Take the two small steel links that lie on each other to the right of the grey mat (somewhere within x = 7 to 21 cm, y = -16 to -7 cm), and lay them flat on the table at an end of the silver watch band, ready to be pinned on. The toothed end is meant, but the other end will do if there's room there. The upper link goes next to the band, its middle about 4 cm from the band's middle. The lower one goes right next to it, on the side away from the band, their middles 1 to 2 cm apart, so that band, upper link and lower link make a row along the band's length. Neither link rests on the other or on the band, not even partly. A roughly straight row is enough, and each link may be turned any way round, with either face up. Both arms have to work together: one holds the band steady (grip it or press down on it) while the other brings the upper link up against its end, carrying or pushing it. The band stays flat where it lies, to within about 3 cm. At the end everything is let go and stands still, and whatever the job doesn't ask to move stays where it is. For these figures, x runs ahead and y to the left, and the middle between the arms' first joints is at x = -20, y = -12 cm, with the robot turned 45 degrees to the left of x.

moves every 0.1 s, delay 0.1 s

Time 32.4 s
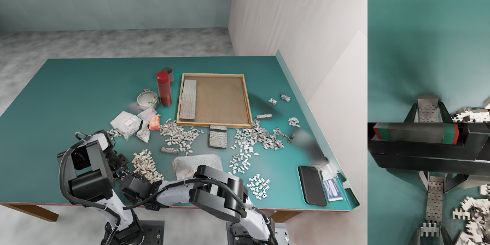C551 R435697327443567547563499578019 L427700336514598488569499573020

R499489499 L498500498
R498486499 L498500498
R500488498499499501500 L498500498
R502489497499498500500 L498500498
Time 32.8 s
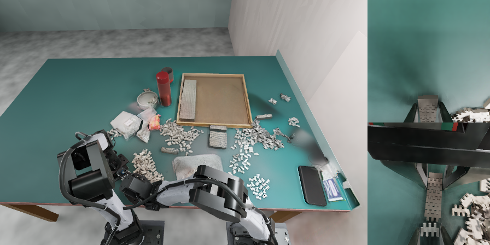C551 R436698327444569546563499578019 L427700336514598488569499573020

R502490495498498500500 L498500498
R503492494497498499500 L498500498
R504494493497498498500 L498500498
R504495493497497498500 L498500498
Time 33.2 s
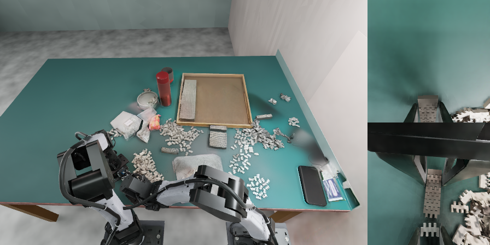C551 R437698327446570546563498578019 L427700336514598488569499573020

R504496493497497498500 L498500497
R503497493497497498500 L498500498
R503498493497497498500 L498500498
R502498493497497499514 L498500498
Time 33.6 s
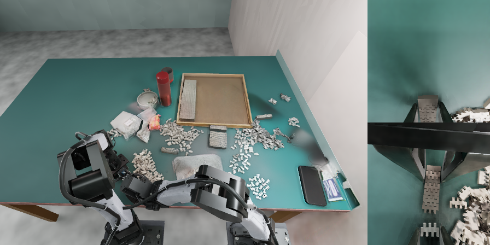C551 R438698326447571545563498578019 L427700336514598488569499573020

R502497494497497499508 L498500498
R501497494497497500500 L498500497
R500497493497497500500 L498500498
R500497494498497500500 L498500498
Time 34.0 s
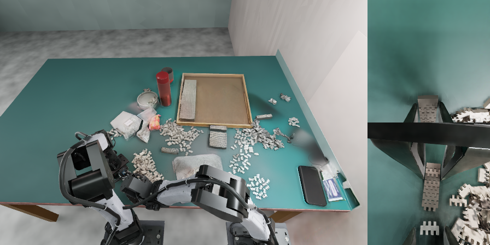C551 R438698326447572545563498578028 L427700336514598488569499573020

R500496495498498500500 L498500498
R500497497 L498500498
R499496498 L498500498
R499495499 L498500498
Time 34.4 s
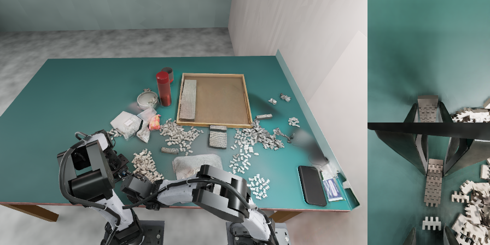C551 R439698325447574542562499579028 L427700336514598488569499573020

R499495500 L498500498
R498495501 L498500498
R498495501 L498500497
R498495501 L498500498
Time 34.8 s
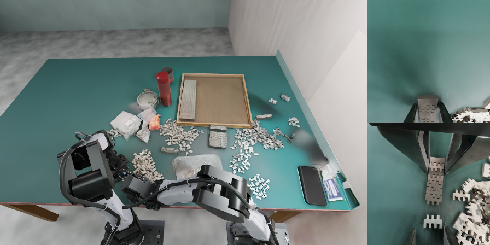C551 R439698324448575541561499579028 L427700336514598488569499573020

R498495501 L498500498
R498495501 L498500498
R498495502 L498500498
R498496502 L498500498
R498496501 L498500498
R498496502 L498500498
R498496501 L498500498
R498496501 L498500498
R498496501 L498500498
R498497502501501502500 L498498499
R499498504502502502500 L499495501
R499499505502503501500 L499494503
R498498506503503502500 L497495505
R497498508503504503500 L496496507
R496498507503503503500 L497496509
R497500506502503503500 L498497508
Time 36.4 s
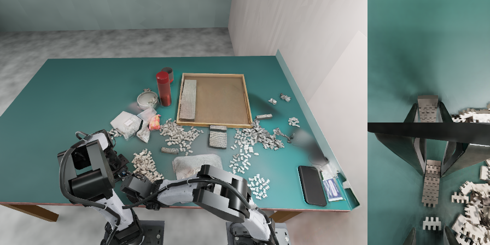C551 R439698325447573543562499579028 L426700336512598486569502572020

R498501505502503502500 L498497509
R500502504501503501500 L498497508
R501503504 L498496508
R500503504 L498497508
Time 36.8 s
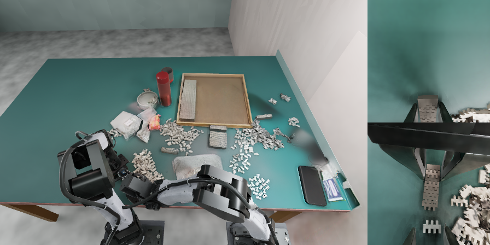C551 R438697325446572543562499578028 L426700336513598485569502572020

R500503503 L498497508
R501504502 L498497507
R501505501 L499497507
R501505501 L501497505
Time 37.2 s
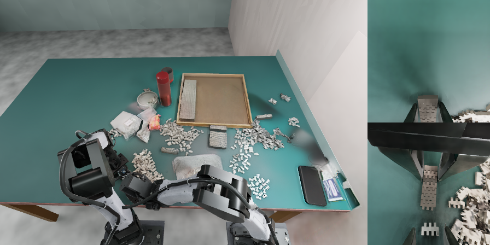C551 R438696326446571545564500577028 L426700337512598485569503572020

R501505500 L502497502
R501505500 L503498502
R501505500 L503498501
R501505500 L502498501
R500504500 L502498501
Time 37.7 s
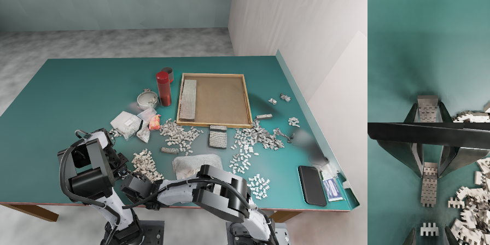C551 R438697326446571545564499577027 L425700337511598486569503573020

L501498501
L501498501
L501498501
L500498501
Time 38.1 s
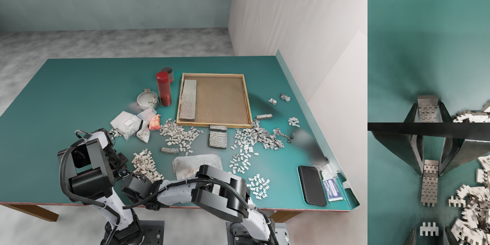C551 R438698326447572545564499577027 L425700337512598486569502573020

hold
hold
hold
hold
hold
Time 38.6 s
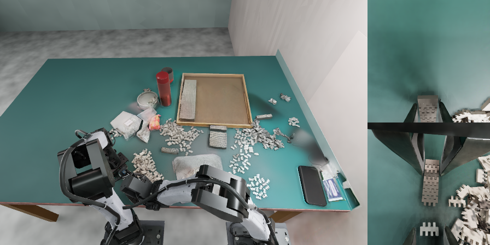C551 R438698326447572545564499577027 L426699338512598487569501573020

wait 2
R499498500 L500502500
R498498500501500501500 L500503500499501500500
R498498500 L501504499
L500505499
L500505499
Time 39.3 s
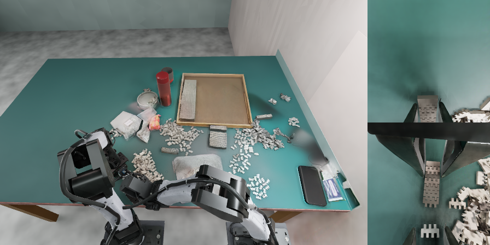C551 R438697326446571545564500577027 L425699338512598487569501573020

L501505498
L501505498
L501505498
L501505498
L501504498
L501504497
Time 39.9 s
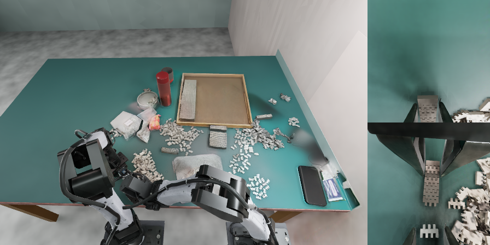C551 R438697327446571546564499577027 L425699338512599488569501573020

L501504498
L501503498
L501502498
L501501499
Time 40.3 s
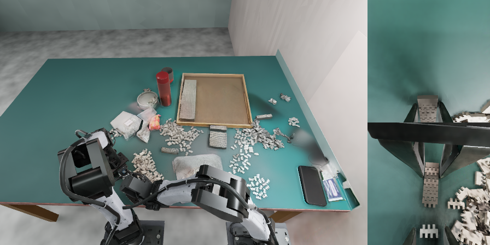C551 R438697326446571546564499577027 L425700338512598487569502573020

L501501499
L501501499
L501501499
L501501499
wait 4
R500500500500499500495
R500500500500499500495
R500500500500499500492
R501500500499500500492
R501501500499500500492
